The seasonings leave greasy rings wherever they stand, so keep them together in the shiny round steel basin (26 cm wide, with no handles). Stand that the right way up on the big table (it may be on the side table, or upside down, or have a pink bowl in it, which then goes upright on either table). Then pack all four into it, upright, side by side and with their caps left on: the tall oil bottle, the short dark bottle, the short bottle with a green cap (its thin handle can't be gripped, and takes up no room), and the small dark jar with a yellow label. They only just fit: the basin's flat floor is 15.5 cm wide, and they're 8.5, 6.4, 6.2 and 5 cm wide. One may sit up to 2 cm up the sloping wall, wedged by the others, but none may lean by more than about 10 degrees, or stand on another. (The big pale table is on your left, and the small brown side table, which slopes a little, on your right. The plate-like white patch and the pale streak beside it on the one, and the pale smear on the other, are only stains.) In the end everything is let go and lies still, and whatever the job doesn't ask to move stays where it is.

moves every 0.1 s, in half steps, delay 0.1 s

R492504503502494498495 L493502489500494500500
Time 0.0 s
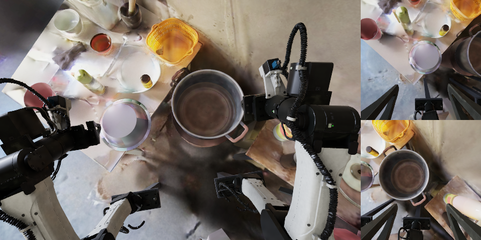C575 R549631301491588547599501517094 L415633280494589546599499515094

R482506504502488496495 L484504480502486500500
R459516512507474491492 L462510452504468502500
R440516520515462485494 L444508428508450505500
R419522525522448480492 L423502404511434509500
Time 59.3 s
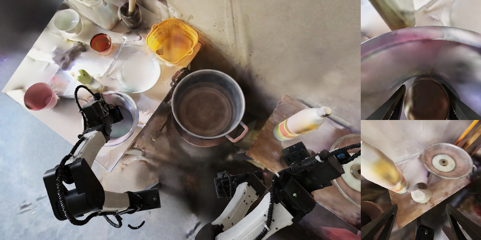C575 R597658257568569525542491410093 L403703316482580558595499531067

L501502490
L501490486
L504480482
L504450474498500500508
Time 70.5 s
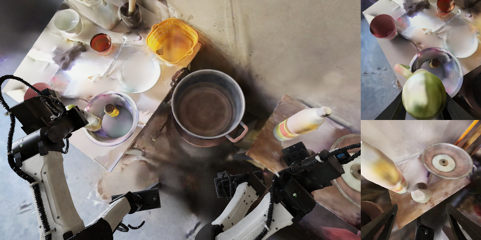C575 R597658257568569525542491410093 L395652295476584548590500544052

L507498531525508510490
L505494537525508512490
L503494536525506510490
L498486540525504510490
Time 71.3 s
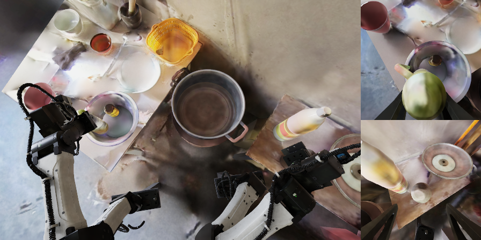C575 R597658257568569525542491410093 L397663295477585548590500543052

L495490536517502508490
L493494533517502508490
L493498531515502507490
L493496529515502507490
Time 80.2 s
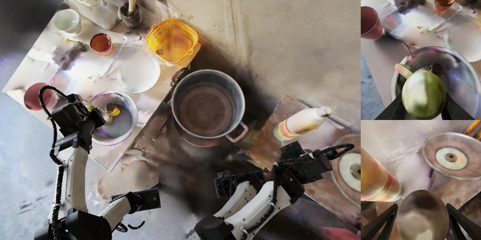C575 R606678259568569525541491409085 L397674304475578557591499541053

R500500500500500500460 L499516492492498499523
R500500500500500500460 L503520486490500497500
R500500500500500500460 L506524482488500495500
R500500500500500500460 L506526480486500495500
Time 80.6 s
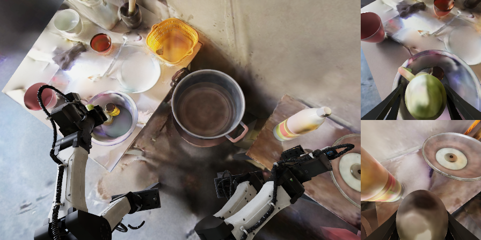C575 R606678259568569525541491409061 L396673306473576560591499542077

R500482500 L510518475484500495500
R502464500500500496490 L513508469484500495500
R502434502 L516480455484500495500
R500404502503498494490 L522454442484500495500
R491372513507492489490 L518424413486498495506
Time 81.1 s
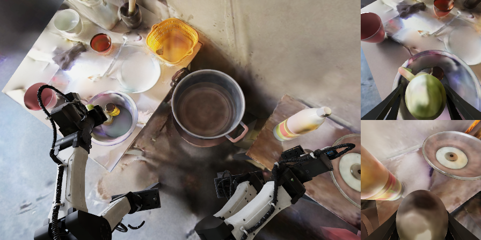C575 R605678259566571524542491410061 L396672305473576559591499542077

R482352524514484483490 L512406393488498495506
R460356538518470480490 L499420361485496493507
R440370541518462480490 L487442340481496490500
R422394543517454486490 L486466326477500486506
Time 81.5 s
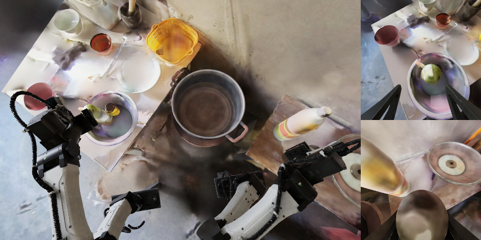C575 R601663263565569532551492414061 L392654294467572561589501546085

R415406544515450489490 L490474324479504484500
R415412544517450492490 L498474331482508482506
R415412546517450492490 L507470338486512483500
R417410548521450492490 L519474361490518481500
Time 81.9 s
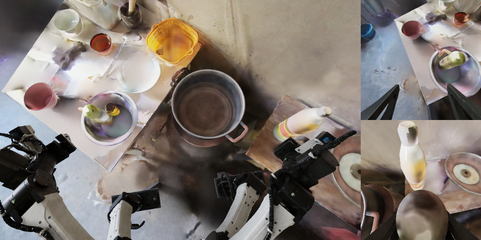C575 R588656270553568550572495431061 L379646268459573555583504556092

R419410549521452494490 L531480382492520479500
R423410549522454498490 L549490422496524478500
R423410553522454500490 L555500453498524476500
R423412553522456500490 L560514484500524474500
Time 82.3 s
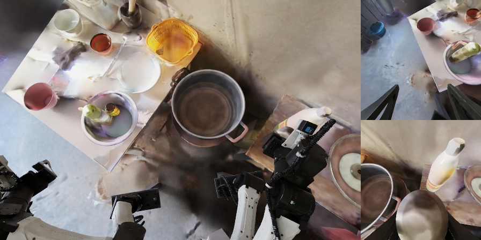C575 R574651277535568565589497455061 L373638248456574551581509558093

R419414555522454500490 L560518498501520472500
R415414546526456502490 L558516503502514474500
R416412538528460503490 L554512503502510476500
R413414530528462503490 L550512503504508476500
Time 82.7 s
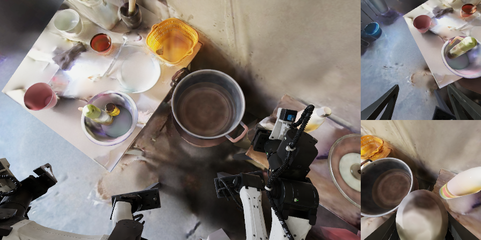C575 R560647284514568572598499482061 L374639246460575553585508553093

R409416528530462503490 L550512503504508476500
R409414526532464505490 L550512503504508476500
R413412528534466505490 L550512501502508476500
R411406532535466509490 L548512500502508476500
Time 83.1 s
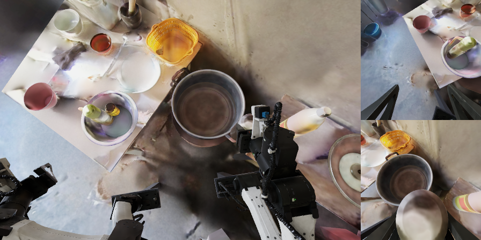C575 R543646286491568572599500512061 L375639247460575553585508552093

R406402533537466512490 L548512500502506476500
R401402531537464514490 L548512500504506476500
R397402528535462515490 L548510500504506476500
R389402526533462517490 L548510500504506476500
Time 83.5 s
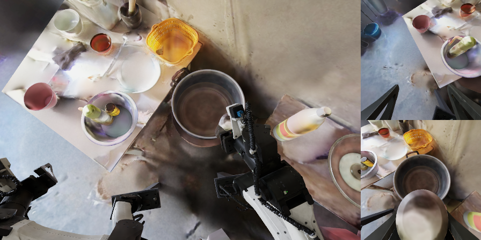C575 R527645287473568568593500537061 L375639247461575553585508552093

R379402525532458519490 L548512500502506476500
R363402523532458521490 L548512500502506476500
R355402523530462525490 L548512500502506476500
R343400521530462527490 L548512500502506476500
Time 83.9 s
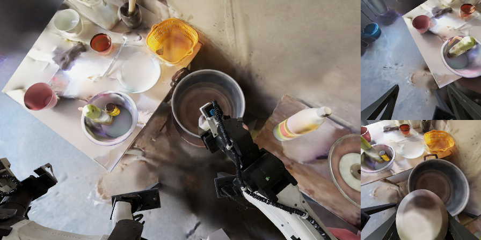C575 R509646287459569559582500557061 L375639247461575553585508552093

R339398521527464529490 L548512500502506476500
R337396521527466529490 L544512500502506478500
R334396519527466531490 L538514498502504480500
R332396516525468532490 L532516497500502482500
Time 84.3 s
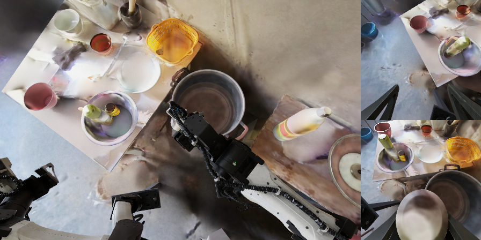C575 R486647287448570549568500573061 L377638247464575555586505550093

R330400514523470532490 L528514497500500484500
R328400514523476532490 L526514496500500484500
R326400512521478534490 L526514496500500484500
R328402510519480534490 L526514496499500486500
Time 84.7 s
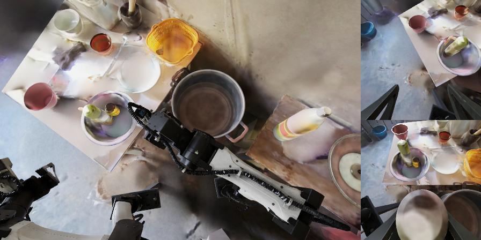C575 R462648287440569540555500583061 L378639247465575556587504550093

R330402510519480534490 L524514496497500486500
R332408508517482534490 L524514496497500486500
R335414503517482532490 L524514496497500486500
R345430500515482532490 L524514496497500486500
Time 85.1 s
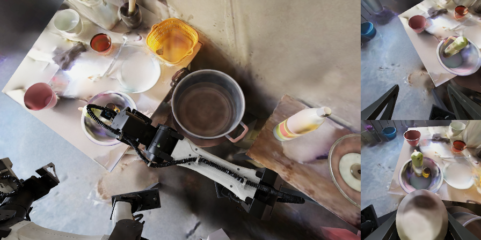C575 R438649287435568534546500589061 L378639247465575556587503550093

R354440498513484531490 L524514496497500486500
R373468502512488527490 L522512496499500488500
R385488507510492525490 L516510496499500490500
R404506515510494523490 L510506497501500494500
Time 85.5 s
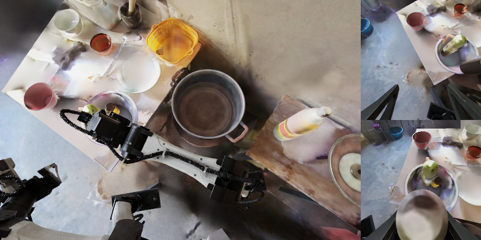C575 R420656286433568529539500592061 L380640247468577555587501550093

R414514522508496521490 L508504499
R434534522507498515490 L506502501
R446548523503500510490 L504504498
R462524519503500510490 L504502498
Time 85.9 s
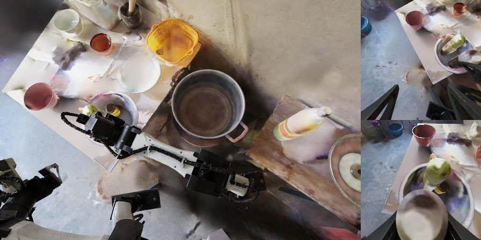C575 R411670289433568529538499592061 L380640247469577555587500550093

R472508517501502510490 L504502498
R479488512501500512490 L504504498
R479476508501500514490 L504502498
R480470504503500514490 L504502498
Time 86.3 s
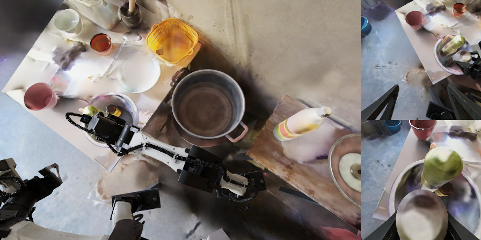C575 R409677291434569529539498592061 L380640247469577555587500550093

R480468502503500514490 L504502498
R480468502503500514490 L504502498
R482468504501500514490 L504502498
R482468504501500514490 L504502500
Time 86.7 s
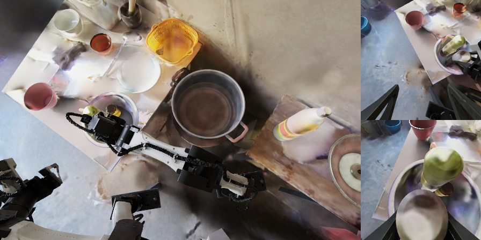C575 R409677291434569529539498592061 L380640247469577555587499550093

R482468504501500514490
R480468502503500514490
R480468502501500514490
R482468502501500514490
R482468504501500514490
R482468502501500512490
R482468502501500514490
R482468502503500514490
R482468504503500512490
R482468504501500512490
R482468504501500512490
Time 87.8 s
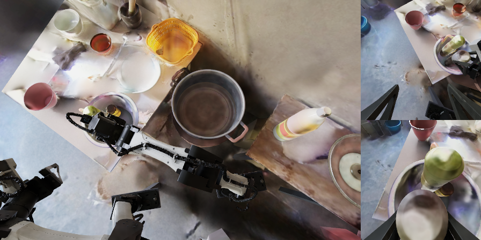C575 R409677291434569529538498592061 L381640247469577555587499550093

R482468504501500512490
R482468502501500512490
R482468502501500512490
R482468502501500512490
R482468504503500512490
R482468504501500512490
R482468504501500512490
R480466504503500514490
R476466504502500516490
R469464505504500520490
R463464507508502525490
R459470508508504525490
R459478508510504525490
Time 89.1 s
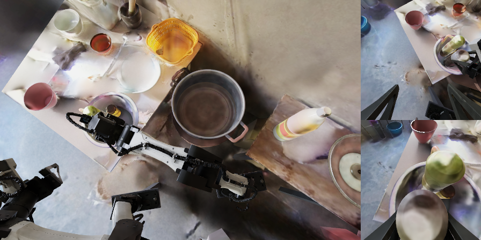C575 R408677291431567529538499592061 L381640247469577555587499550093

R467490507508502519490
R475496506507502515490
R481494506505502511490
R487500507503502506490
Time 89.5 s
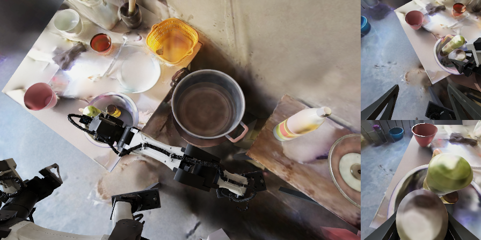C575 R405678291428563529538500593061 L381640247469577555587499550093

R491506505
R493510505504502502490
R496516504502502500490
R498520504502502498490
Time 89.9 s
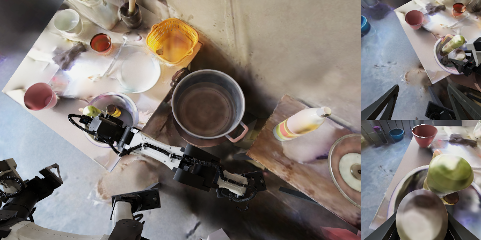C575 R405679291428563530538500593061 L381640247470577555587498550093

R500524504502502496490
R500524504
R500524504
R500524504
R500524504
R500524504
R502522502
R504522502
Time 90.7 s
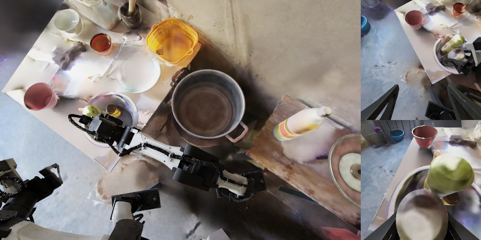C575 R404679291427562530538500593061 L381640247469577555587498550093

R506522503
R504522500
R504522500
R506522503499502494490
R506522501499502494490
R506522503499502494490
R506522501499502494490
R506522501499502494490
R506522501499502494490
R506522501499502494490
R506522501499502494526
R506522501499502494526
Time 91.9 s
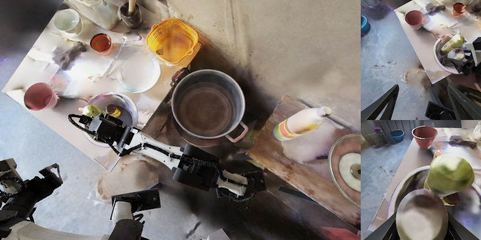C575 R404679291427561530538500593062 L381640247469577555587499550093

R506522501499502494523
R508510501
R506494499
R504490498
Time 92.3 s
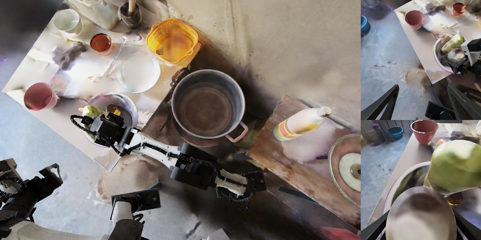C575 R404683292428563530538499592085 L381640247469577555587499550093

R513478495
R519468494
R540440486
R558406479
R592370479504506504500
